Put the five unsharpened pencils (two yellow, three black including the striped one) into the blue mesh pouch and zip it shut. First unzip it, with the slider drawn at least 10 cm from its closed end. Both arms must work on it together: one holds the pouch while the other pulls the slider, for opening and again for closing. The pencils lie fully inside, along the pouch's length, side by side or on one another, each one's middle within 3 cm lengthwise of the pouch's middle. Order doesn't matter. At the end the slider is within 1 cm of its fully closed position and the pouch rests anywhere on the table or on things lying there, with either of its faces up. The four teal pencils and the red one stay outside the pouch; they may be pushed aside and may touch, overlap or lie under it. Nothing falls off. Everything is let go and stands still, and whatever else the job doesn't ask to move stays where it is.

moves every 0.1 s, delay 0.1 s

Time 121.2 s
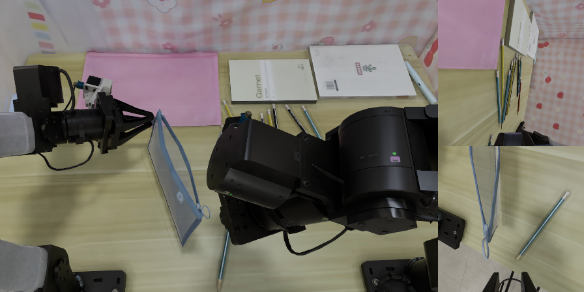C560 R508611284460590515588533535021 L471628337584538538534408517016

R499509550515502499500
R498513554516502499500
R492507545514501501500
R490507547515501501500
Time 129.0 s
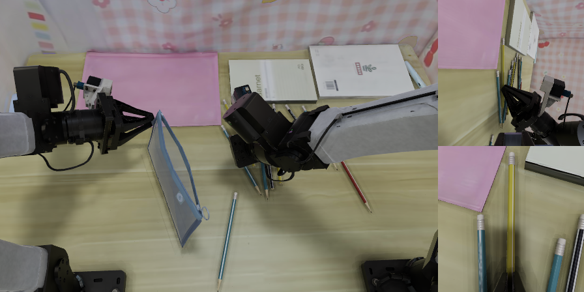C560 R517650338479580556594501535006 L471628337584538538534408517016

R502477498
R504454500
R502436491496499501494
R497425484494498504494
R495434464486496504494
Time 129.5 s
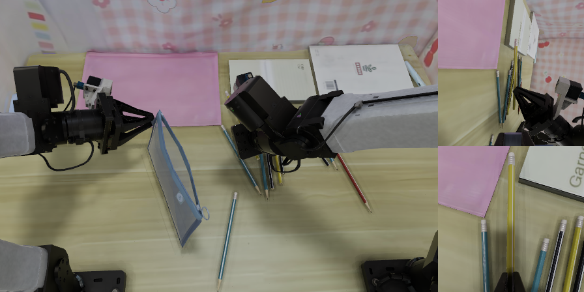C560 R518635339478580556594502535006 L471628337584538538534408517016

R497448446479495503494
R496457432474494502494
R497458426472494503494
R498455426472495504494
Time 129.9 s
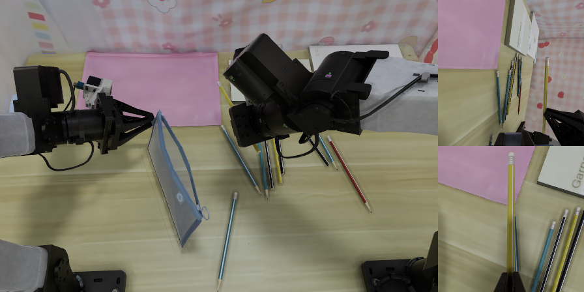C560 R514618325472587540591511539006 L471628337584538538534408517016

R499453426472495504494
R499452426472495504494
R499451426471495504494
R500456429471496504494
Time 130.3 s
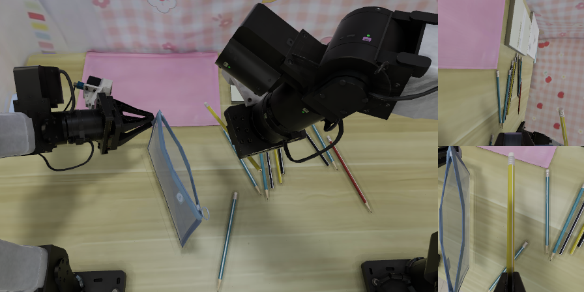C560 R510604307466592518588525540006 L471628337584538538534408517016

R499461433471496504494
R497480450477497501494
R495494466483498499494
R493504478489499497494
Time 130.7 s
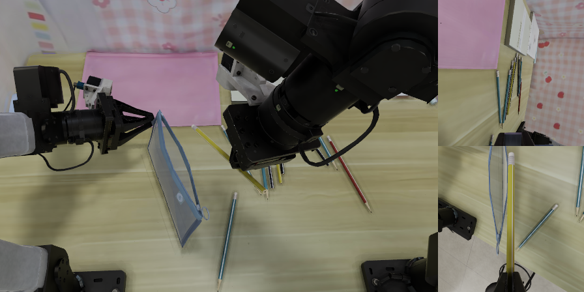C560 R508594294461592499586536537006 L471628337584538538534408517016

R492505484492499498494
R491501486494499500494
R491498488495499502494
R489497489496499502494
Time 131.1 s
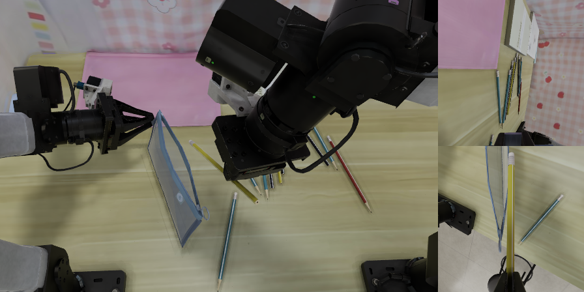C560 R507597293465594495587534535006 L471628337584538538534408517016

R488497490496498502494
R489496491497498502494
R493496491497499503494
R495494491497499503494
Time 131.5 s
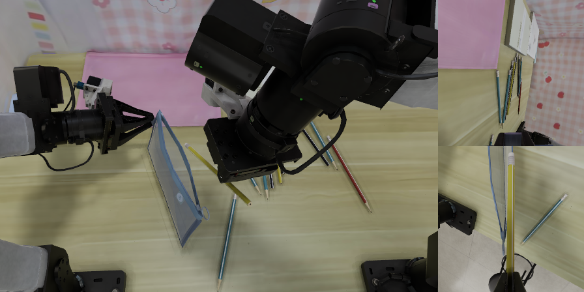C560 R505598292466594495587534535006 L471628337584538538534408517016

R496494491497499503494
R497494490497499502494
R496494490497499503494
R496494491497499502494
R497494491497499503494
R497494491497498502494
R497494491497498502494
R497494491497499502494
R497494491497499502494
R497495491497499502494
R497495491497499502494
R497495491497499502494
R497495491497499502494
R497495491497498502494
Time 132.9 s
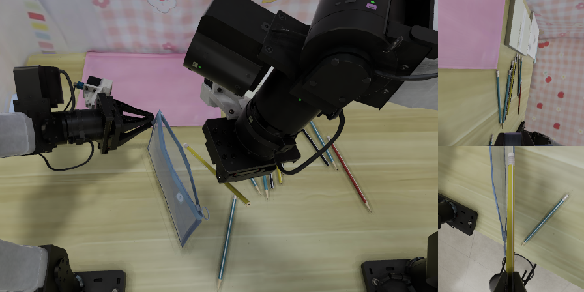C560 R504598292465594494587535535006 L471628337584538538534408517016

R497495492497499502494
R498495495
R499496496
R499496497
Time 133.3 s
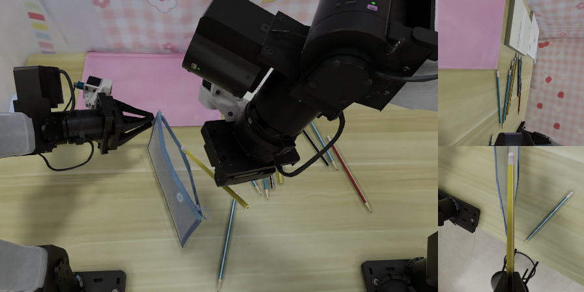C560 R504598291464593493587536535006 L471628337584538538534408517016

R499497497
R499496497
R499497497
R499497497
R500497497
R500497497
R493508502
R485520506498498500494
R479531511497498500494
R477538513497498499494
R479537516
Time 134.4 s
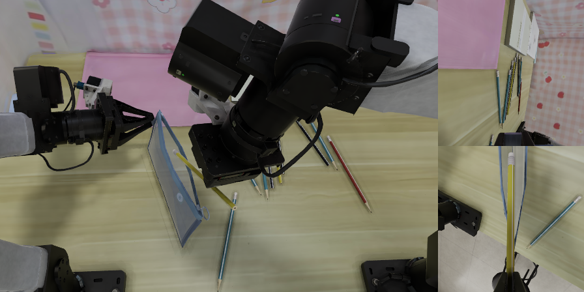C560 R498604293465593490587536535006 L471628337584538538534408517016

R479532518
R480528519
R482525518
R487518514
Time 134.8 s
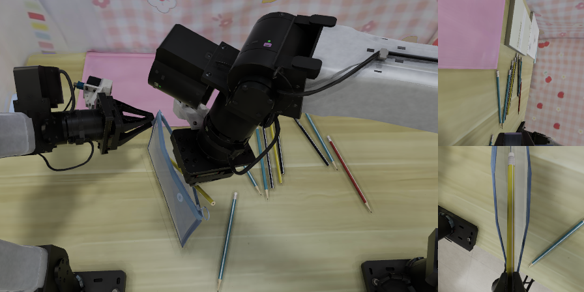C560 R492614298466593490587536534006 L471628337584538538534408517016

R488514511501499502494
R489510510502499503494
R490510510502499503494
R492511510
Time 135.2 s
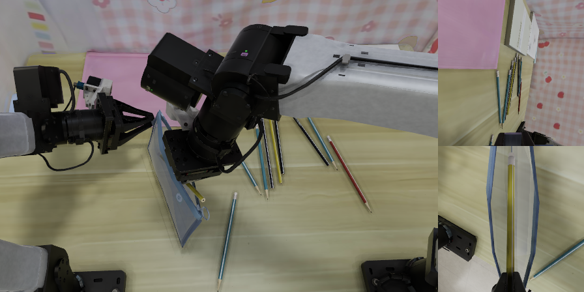C560 R489617300464593491586537535006 L471628337584538538534408517016

R495511508
R497511507502500500494
R497511505503501501494
R497512505504502501494
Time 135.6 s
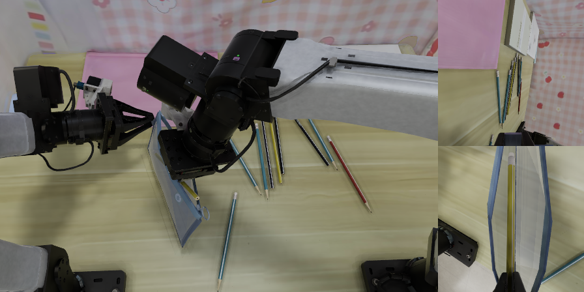C560 R487619302462592491585538535006 L471628337584538538534408517016

R497514504504502501494
R498510505504502501494
R498506503504501501494
R499503502
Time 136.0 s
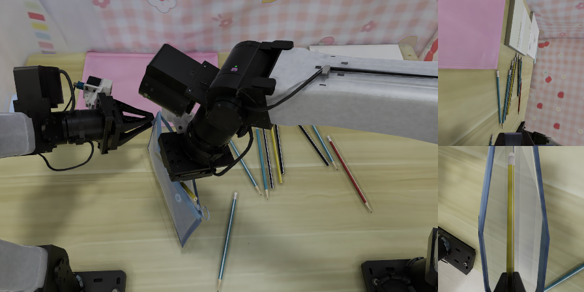C560 R486622303462592495586538535006 L471628337584538538534408517016

R500502500502501500514
R502502500501501500510
R502503500501501500507
R502503499
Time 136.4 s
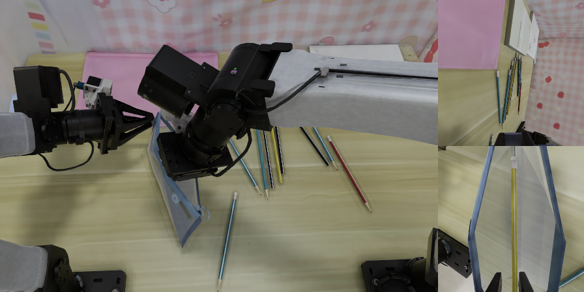C560 R486623303461592496586538535016 L471628337584538537534408517016

R502502499
R502501499
R503501499
R503501499
R503501499
R503501499
R503501499
R503501499
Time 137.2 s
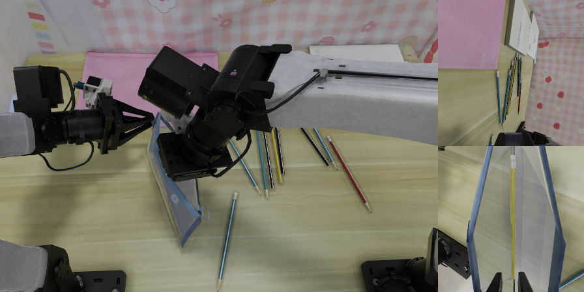C560 R486623303461592496586538535016 L471628337584538537534408517016

R502499499
R501497499
R502497499
R502497500
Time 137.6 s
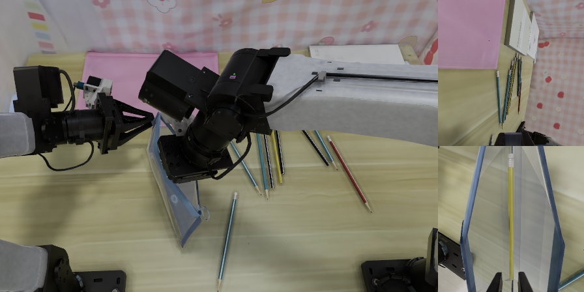C560 R486624303461592496586537535016 L471628337584538537534408517016

R502497500
R502496500
R502496500
R502496500
R502496500
R502496500
R502496500
R502496500
R502497499
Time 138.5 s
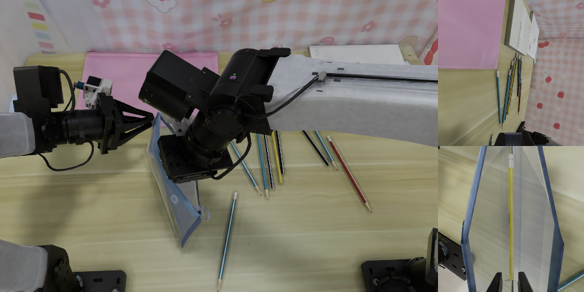C560 R486624303461592496586538535016 L471628337584538537534408517016

R501498499
R501500499
hold
hold
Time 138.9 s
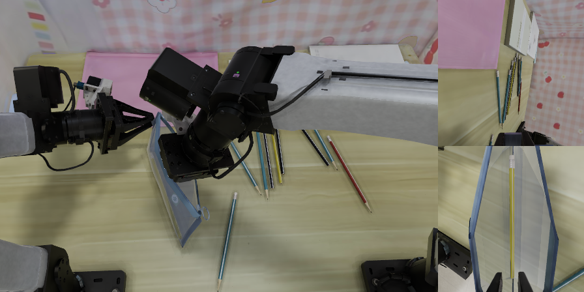C560 R486623303461592497586538535016 L471628337584538537534408517016

hold
R506485503
R512469506
R522462512502500500500
R528460517504499501500
R537478521507500499500
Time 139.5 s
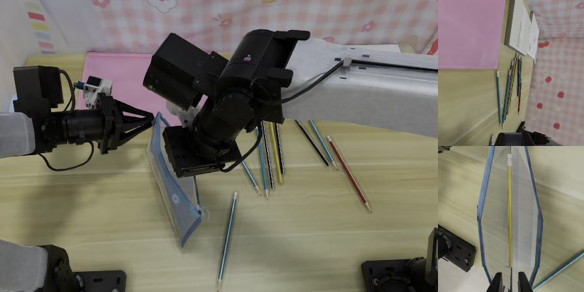C560 R491614304461592498586537535016 L471628337584538537534408517016

R540497522509499497500
R542513521510499495500
R527514517508499496500
R523510520510499498500
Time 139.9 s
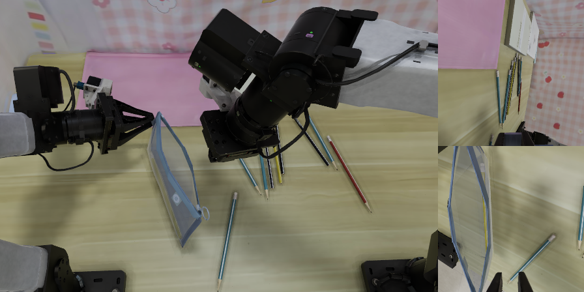C560 R504614308465594504588532536016 L471628337584538537534408517016

R523508523512499500500
R533511526513499499500
R524506523511499500500
R522506524511499500500
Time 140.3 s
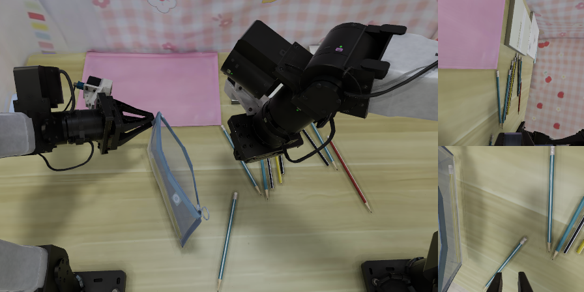C560 R516618313468594513589525538016 L471628337584538537534408517016

R523509525512499500500
R532513526513499499500
R524508522511499499500
R522506523512499500500
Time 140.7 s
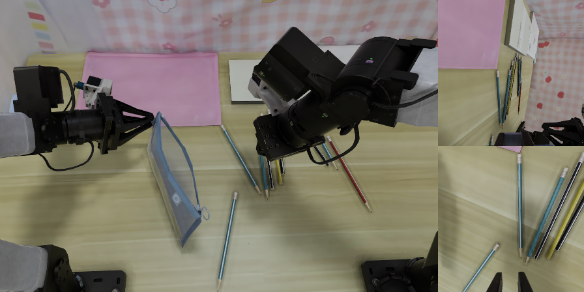C560 R526622318471593521590519540016 L471628337584538537534408517016

R523507525512499500500
R533512527513499499500
R523507523511499499500
R522506523512498499500
